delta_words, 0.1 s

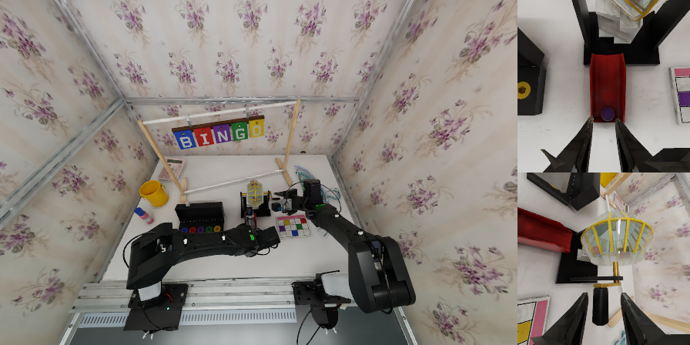R 85 654 395, -72 51 48, -5 -72 69, 44. L -34 734 264, -7 84 54, 100 3 8, 31. Camera 791, 1 77 64, 100 -1 0

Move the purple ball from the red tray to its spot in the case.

R tipaway 0 open 1 L right 4 down 15 away 6 tipright 1 close 1
